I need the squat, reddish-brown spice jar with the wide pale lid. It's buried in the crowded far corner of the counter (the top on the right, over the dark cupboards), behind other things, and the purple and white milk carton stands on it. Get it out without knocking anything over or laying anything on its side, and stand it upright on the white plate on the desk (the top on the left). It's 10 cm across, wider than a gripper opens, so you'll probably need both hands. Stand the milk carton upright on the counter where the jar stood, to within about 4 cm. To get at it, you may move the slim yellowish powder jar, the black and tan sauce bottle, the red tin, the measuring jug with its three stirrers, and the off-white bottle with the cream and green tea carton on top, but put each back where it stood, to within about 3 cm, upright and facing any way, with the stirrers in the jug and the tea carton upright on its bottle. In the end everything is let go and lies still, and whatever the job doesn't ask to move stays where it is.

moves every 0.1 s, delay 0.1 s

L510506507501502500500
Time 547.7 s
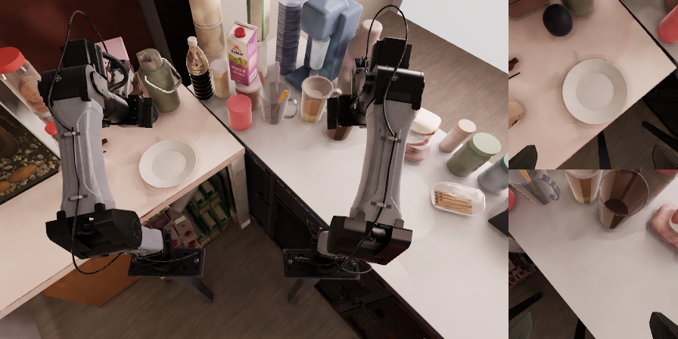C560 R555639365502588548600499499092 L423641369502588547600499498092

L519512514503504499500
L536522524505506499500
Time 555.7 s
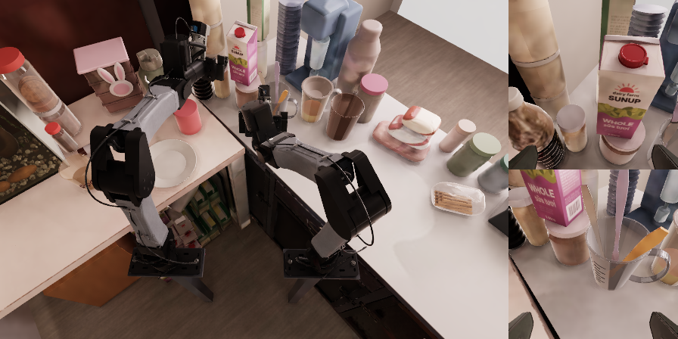C560 R502675402503543590600501496092 L470644435539530587592498460091

R466539539513516494500 L537504524504511500500
R469528547512521494500 L526511521501507501500
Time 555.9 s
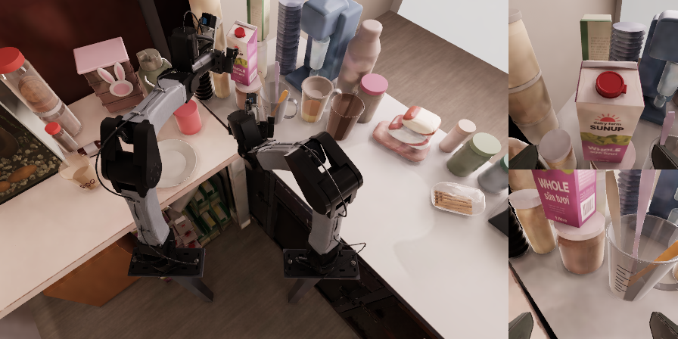C560 R494685408507536593600500492092 L477643441545525586589498454091

R476506556513527497500 L514506511501505501500
R483495558513532498500 L506500504502504500500
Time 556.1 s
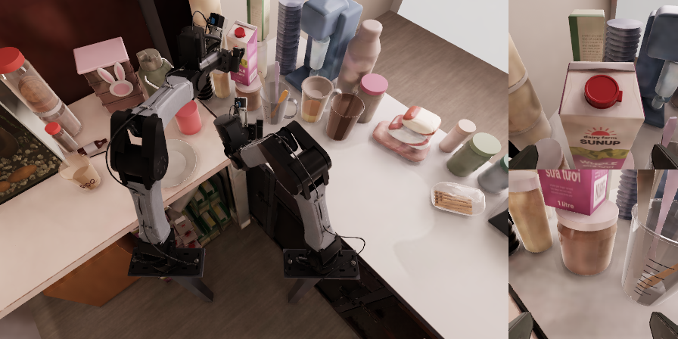C560 R488692416517532593599496484092 L481646445547526584588498452091

R495491553511531500500 L503496499502503500500
R503492548510528501500 L503496498501503501500
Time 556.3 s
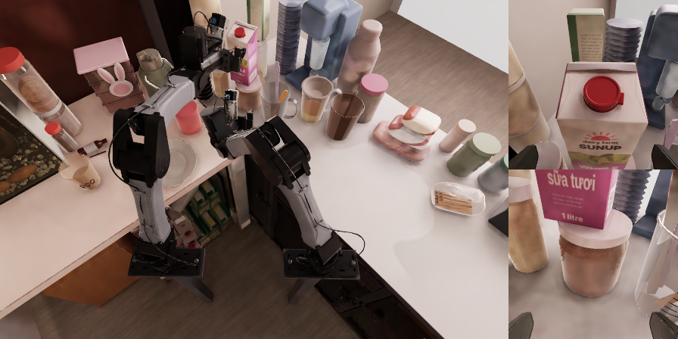C560 R484693426531528591595493470092 L481646445547525584587498451091

R513492537509519502500 L503498498501503501500
R518491529508512503500 L503498497501503501500
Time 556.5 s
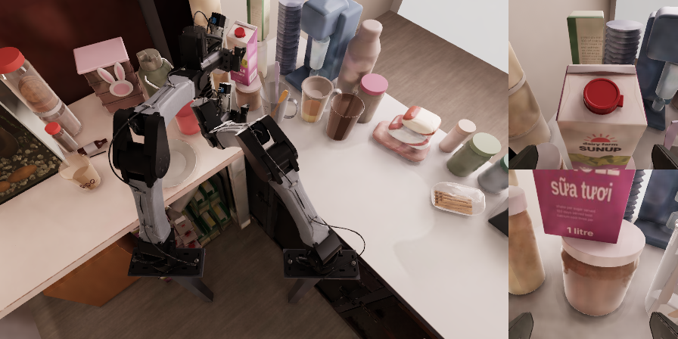C560 R482694434540525588591493460092 L481645445548524585587499451091

R518492518505508502500 L502500497
R510493511504506501500 L501500498
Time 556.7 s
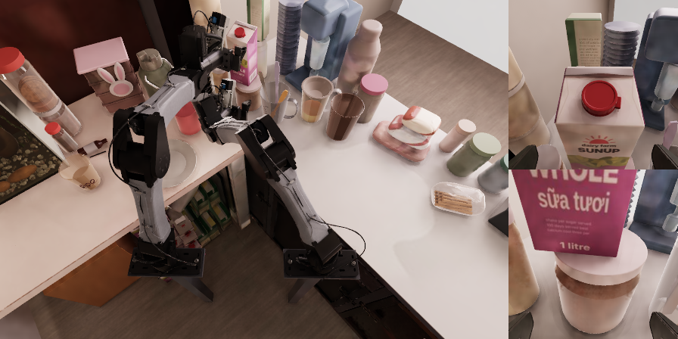C560 R485693438545523586589495455092 L482645445548524584587499450091

R503495504503504501500
R500498502502503500500
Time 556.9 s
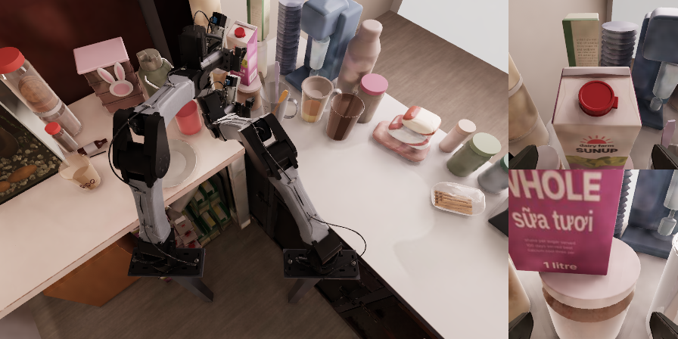C560 R487692440547522586588497453092 L482645445549524584586500449091

R499499501502502500500
R499499501502502500500
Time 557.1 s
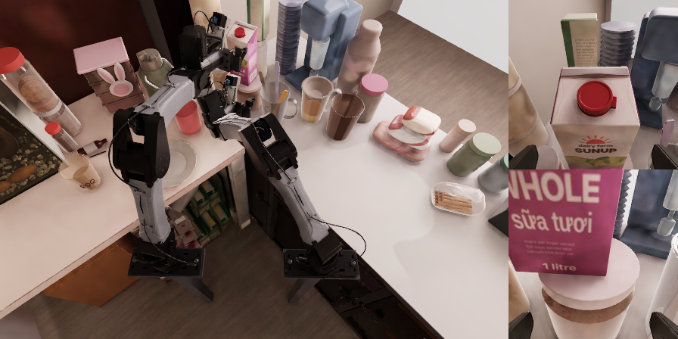C560 R487692440547522585588496453092 L482645445550524583586500449091

hold
R498499501
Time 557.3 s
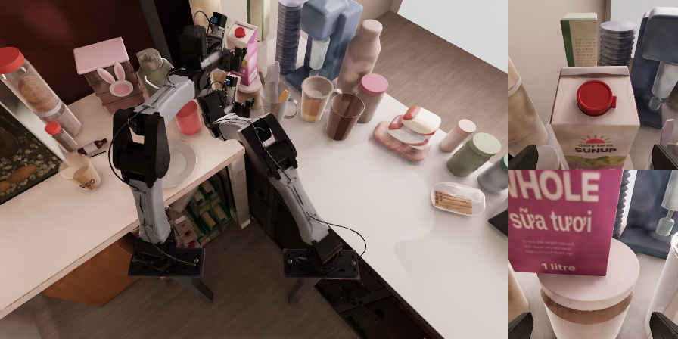C560 R487692440548522585587496452092 L482645445550524583586500449091

R498498501
R498498500
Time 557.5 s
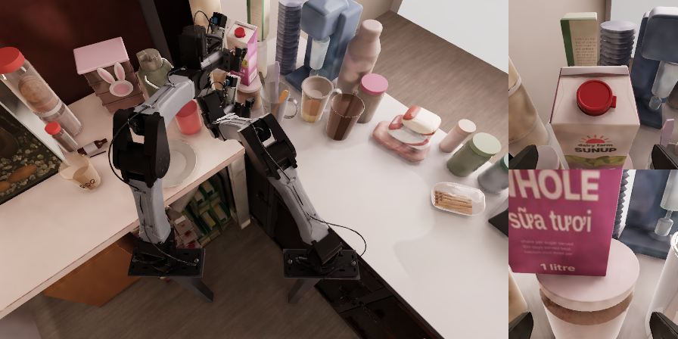C560 R488692440549521585587496451092 L482645445550524583586500449091

R498499499
hold
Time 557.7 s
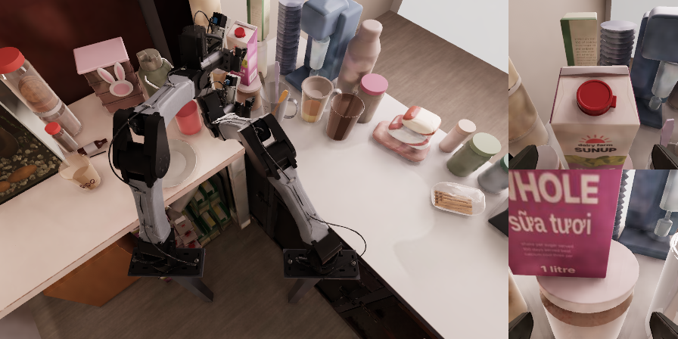C560 R487692440549521585587497451092 L482645445550524583586500449091

hold
hold
hold
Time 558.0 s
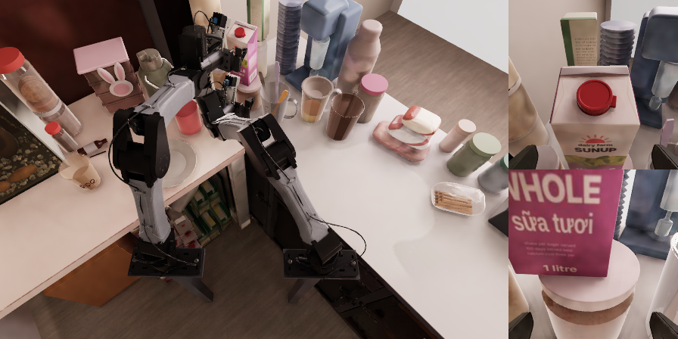C560 R487692440549521585587497451092 L482645445550524583586500449091

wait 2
L503501505
L506502509
L509503516
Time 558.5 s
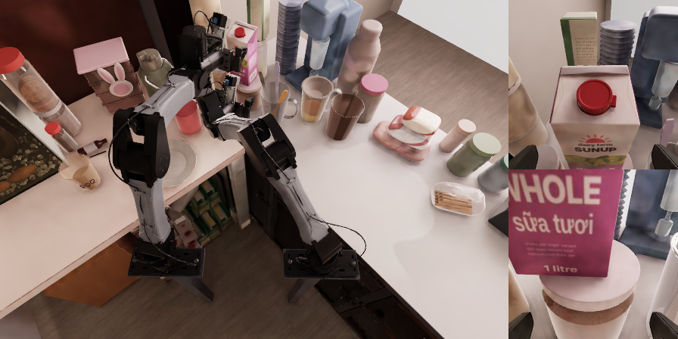C560 R487691440549521585587497451092 L482645445550524583586500449091

L512508520
L514514521
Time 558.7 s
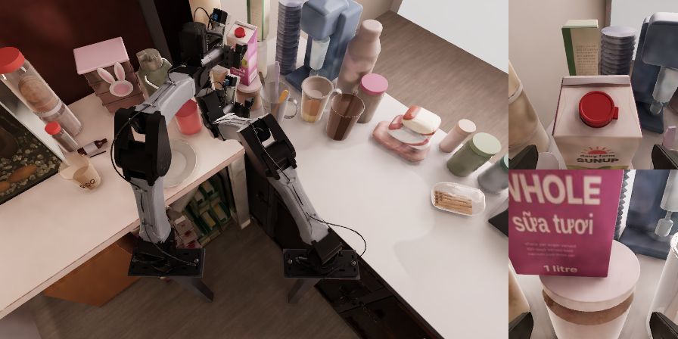C560 R487691440549521585587497451092 L483643447550523584586500449091

L515515520
L514512519
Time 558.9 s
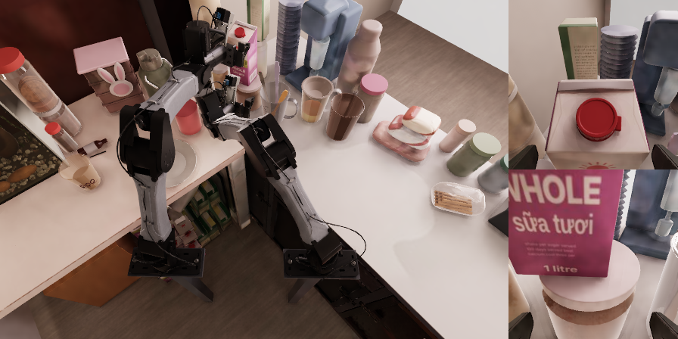C560 R487691440549521585587497451092 L485645450551524583585500448091

L512510519
L511509517
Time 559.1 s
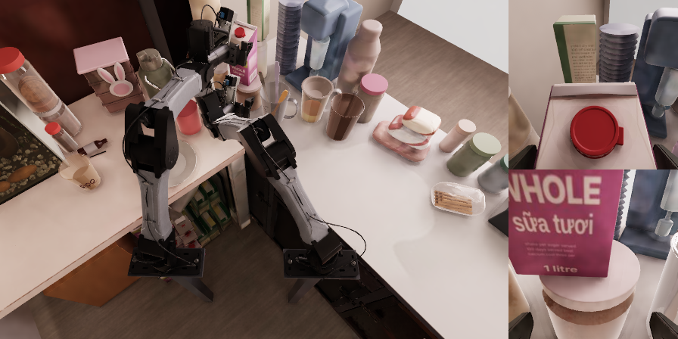C560 R487691440549521585587497451092 L487646453551524583585500448091

L510510516
L508510511499499500460
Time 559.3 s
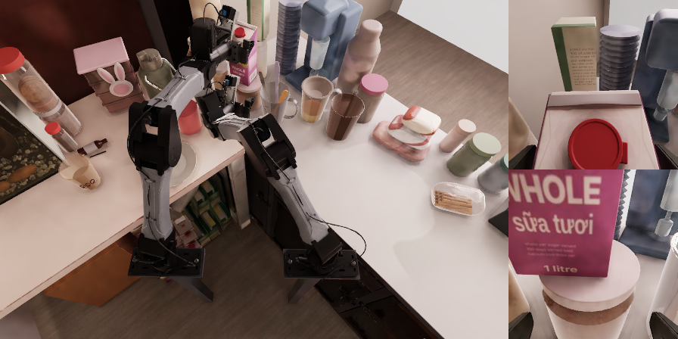C560 R487691440549521585587497451092 L488646455551523583585500448091

L505509508498499500460
L504509505498498500460
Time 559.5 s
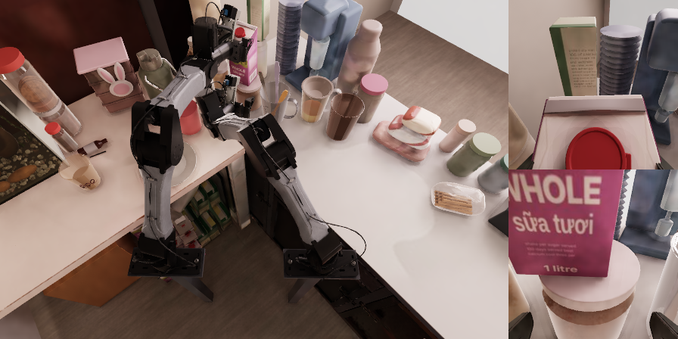C560 R487691440549521585587497451092 L489646456551524583585500448071

L504508505499499500460
L504493505499499500460
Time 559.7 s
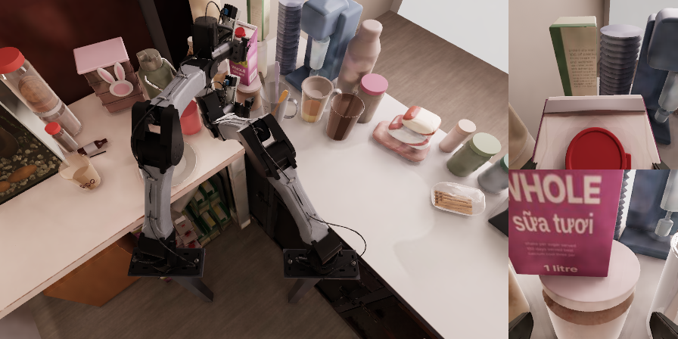C560 R487691440549521585587497451092 L489646457551524583585500448068

L504478506499499500460
L503463505500499499460
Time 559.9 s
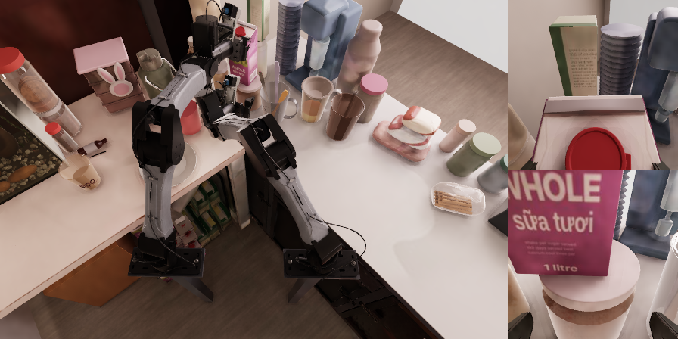C560 R487691440549521585587497451092 L489646457550526582585500448068

L503449504503499498490
L502451502506499497490
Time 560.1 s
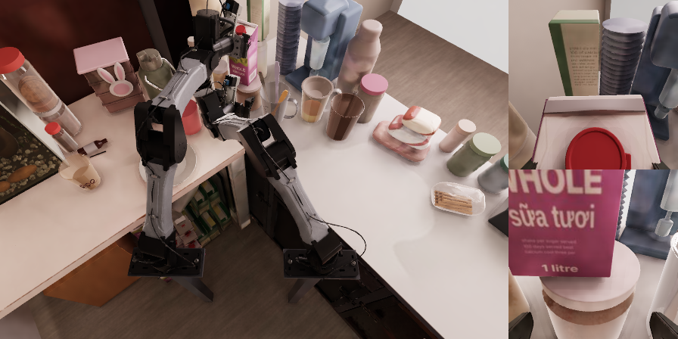C560 R487692440549521585587497451092 L489646458549532581586498449068

L502452500510499496490
L502453498511500496490
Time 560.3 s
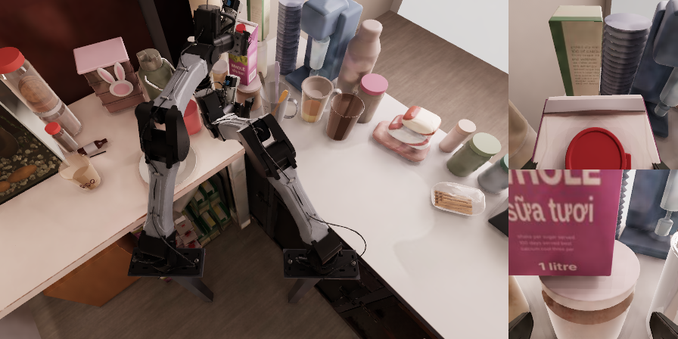C560 R487692440549521585587497451092 L490646459549535580586497449068

L502453497511500496490
L501452497511500496490
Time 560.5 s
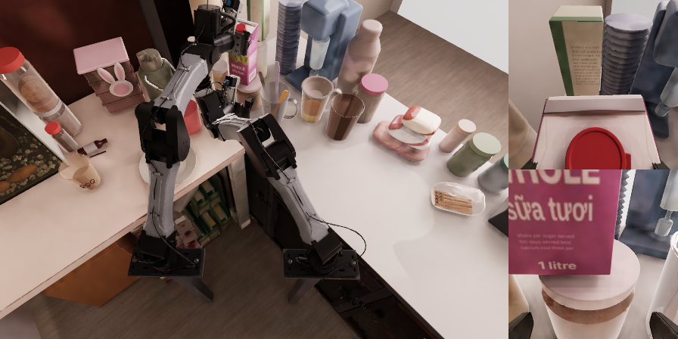C560 R487692440549521585587497451092 L490646459548535580586497449068

L501453497511500496490
R502498506501500501500 L501457497510500496490
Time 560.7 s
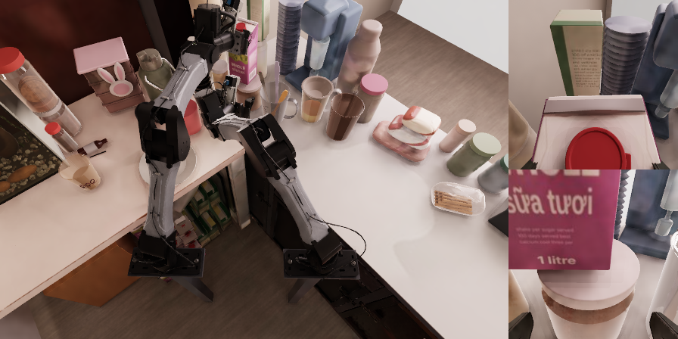C560 R487692440549521585587497451092 L490645459548534581586498449068

R504497512501500502500 L501467496507500497490
R507497518 L500478496504500498490
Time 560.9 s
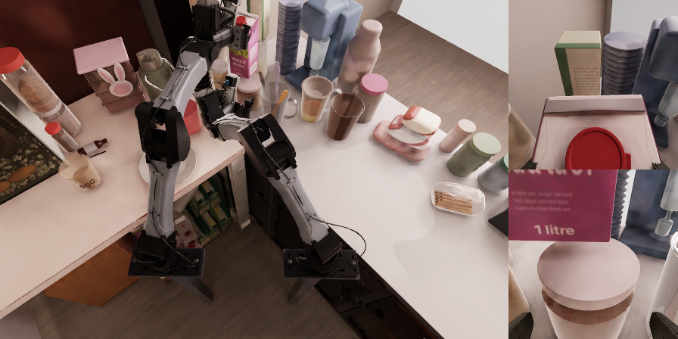C560 R487692440548521585587497451092 L490639460549529582586499449068

R509496522 L499484496503500499490
R510499521 L498487497
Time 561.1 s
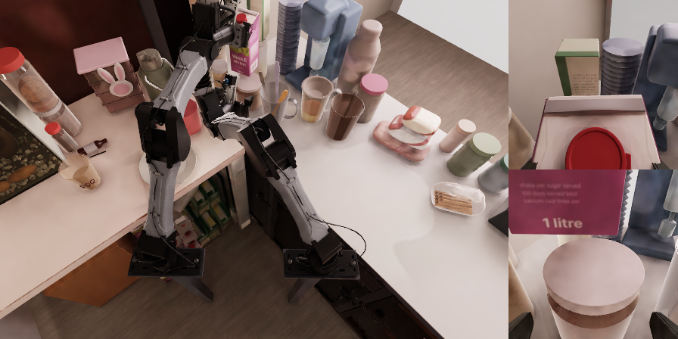C560 R486690442547520586588499452092 L490637460549528582586499449068

R511504518 L497487498
R508506515 L496487498
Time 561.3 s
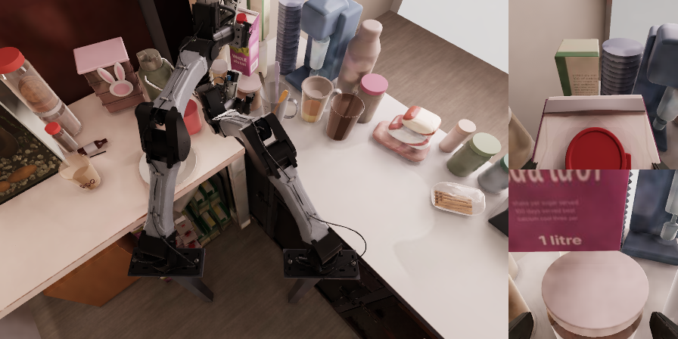C560 R488689444548520586587502451092 L491637460549527582586499449068

R506505513 L496487499
R506504512 L496491499
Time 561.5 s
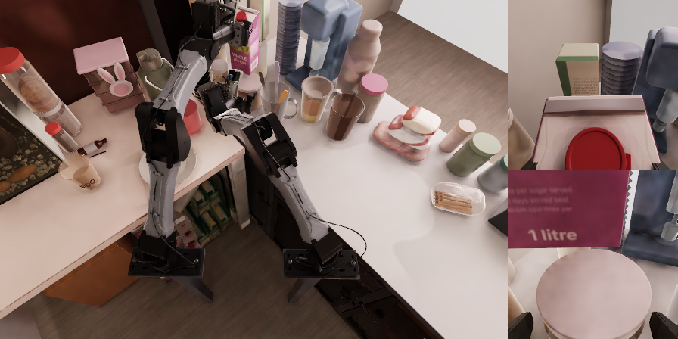C560 R489690445548520586587502451092 L491636460549527583586499449068

R507503513 L496494499
R506503511 L496497500
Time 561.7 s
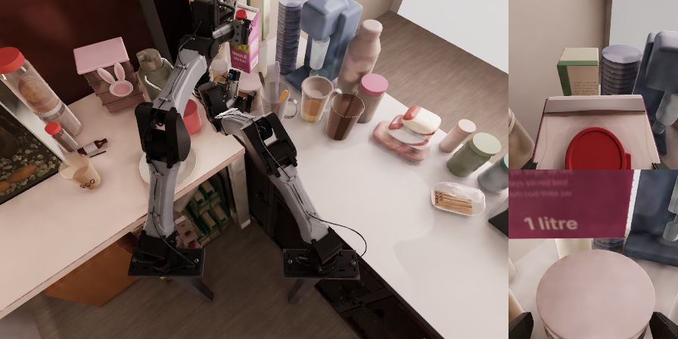C560 R489690446547520586587501451092 L490634459550526583586499449068

R505504509 L496499500
R504504508499500499460 L496498500
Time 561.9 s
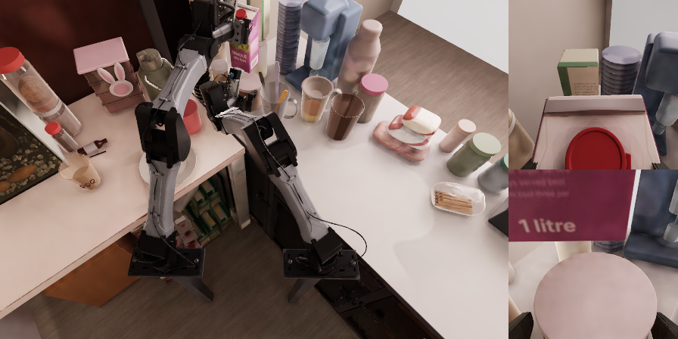C560 R489690447547520586587502451092 L490634459550525583586500449068

R504503508499500499460 L498499499
R503503508499500499460 L499498499
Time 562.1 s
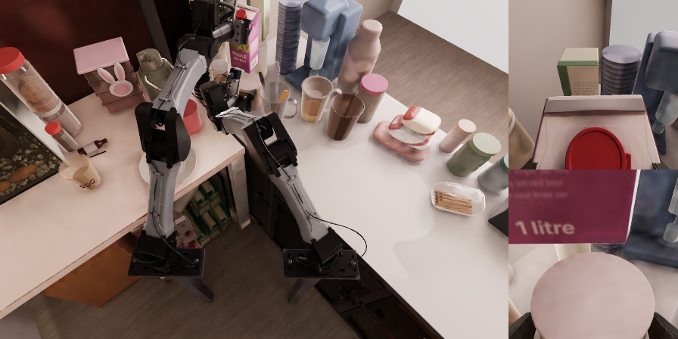C560 R489690447548520586587501451087 L490634459550526583586499449068

R504503506499500499460
R504503504499500499460
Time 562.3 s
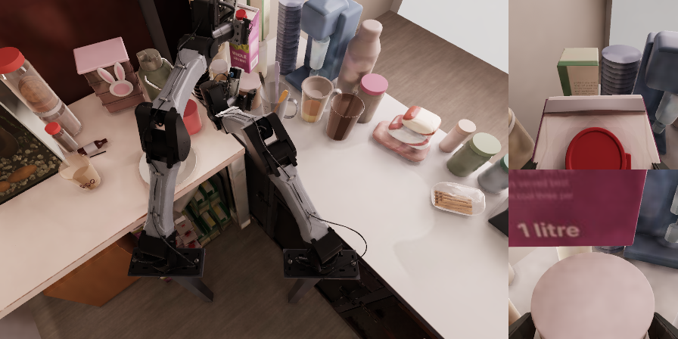C560 R489690448547520586587501451087 L490634459550526583586499449068

R503503502
R503503502
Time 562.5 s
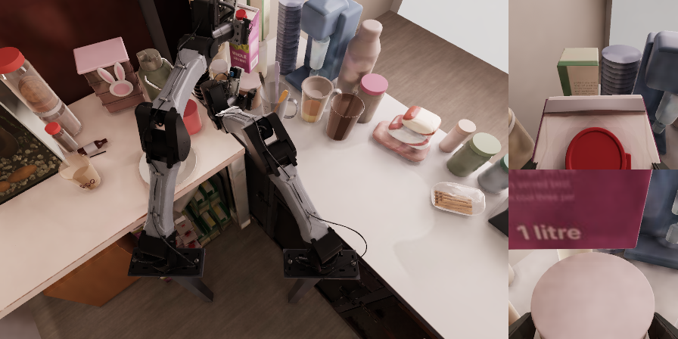C560 R489690448547520586587501451087 L490634459550526583586499449068

R503503501
R502503500
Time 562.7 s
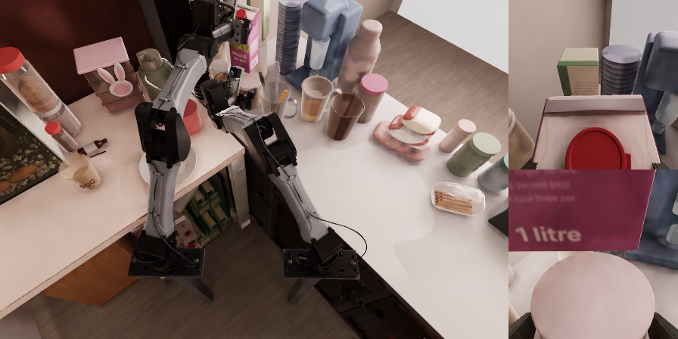C560 R490690449547520586587501452087 L490634459550526583586499449068

R502503500
R502503499
R502503499
R502503499
R502503499
R502503499
R501503499
R502503499
R501500500499501499514
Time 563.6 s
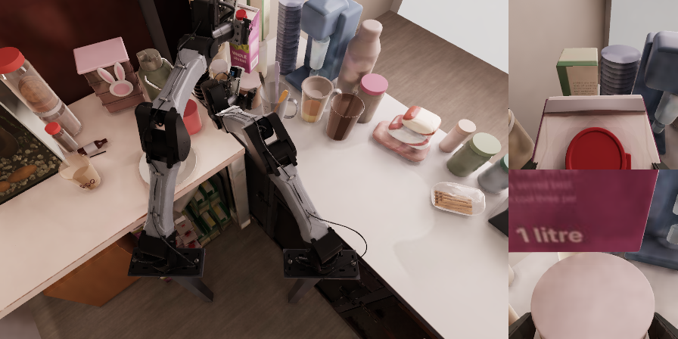C560 R490690449547520586588501452087 L491634459550526583586499449068

R500498500499501499506
R500497500499501499505
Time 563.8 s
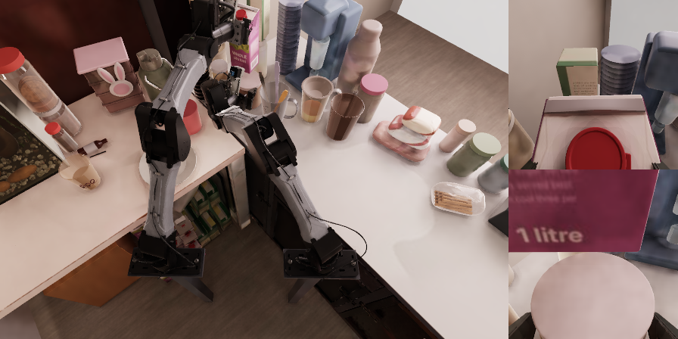C560 R490690449547521586588500452089 L491634459550526583586499449068

R499494500
R499492500
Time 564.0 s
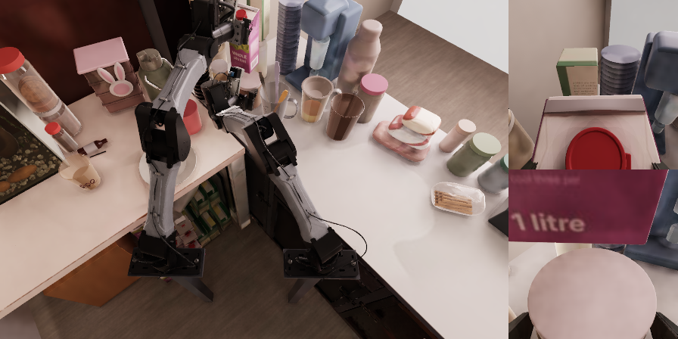C560 R490691449547521585588498452092 L491634459550526583586499449068

R499493500
R499492500502501502500
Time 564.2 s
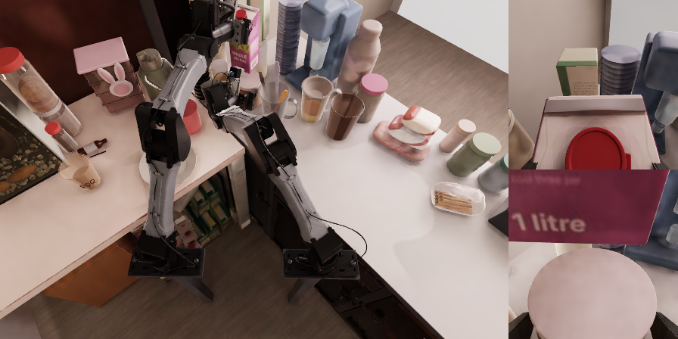C560 R490691449547521585588498452092 L491634459550526583586499449068

R499492500502501502500
R501494503503501502500
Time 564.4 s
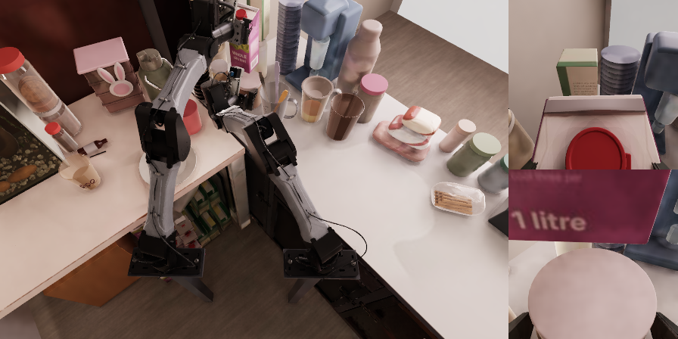C560 R490691449547522585588497452092 L491634459550526583586499448068

R503496506503501502500
R504497509503501502500 L500502501
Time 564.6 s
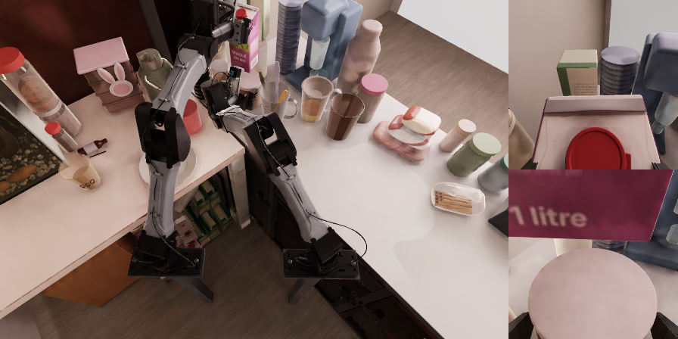C560 R490691449547522585588497452092 L491633459550525583586500448068

R505498510502501502500 L500502501
R504498507 L500502501
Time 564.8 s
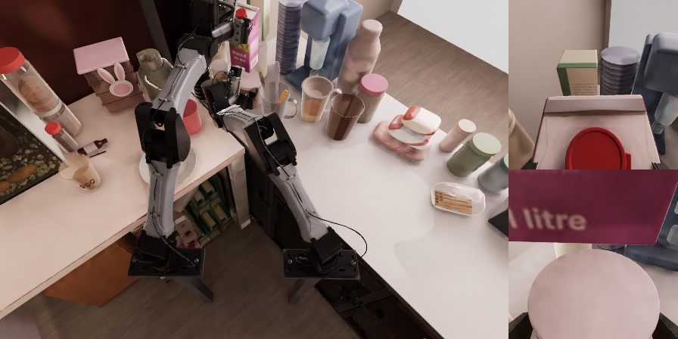C560 R491691451548521585587498451092 L491633459550525583586500448068

R502498504 L500502501
R500498502 L500502501
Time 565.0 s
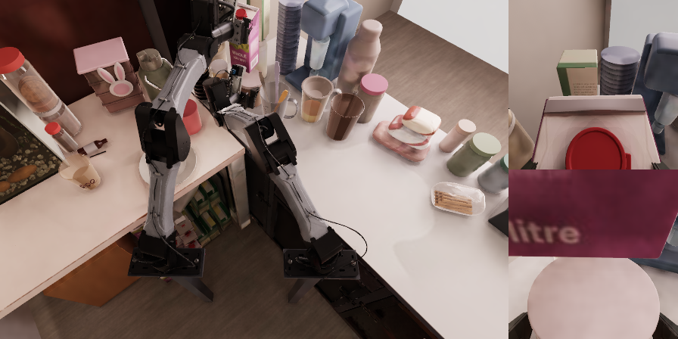C560 R492691452548521585587498451092 L491633459550526583586500448068

R499498502
R499498502
R499498502
R499498501
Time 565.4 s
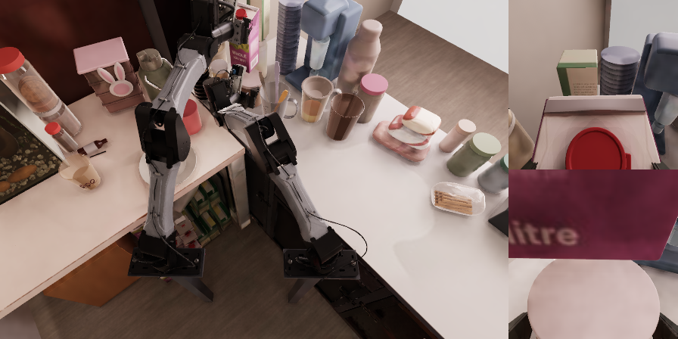C560 R492691452549521585587498451092 L491633459550526583586500448068

R499498501
R499498501
R499498501
R499498501
R499498501
R498498500
R498498500
R498498500501499501460
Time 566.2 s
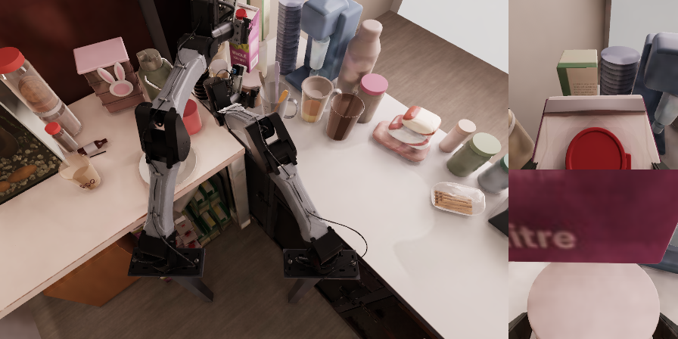C560 R492691452548521585587499451092 L491633459550526583586500448068

R498498500501499501460
R499499500501499501460
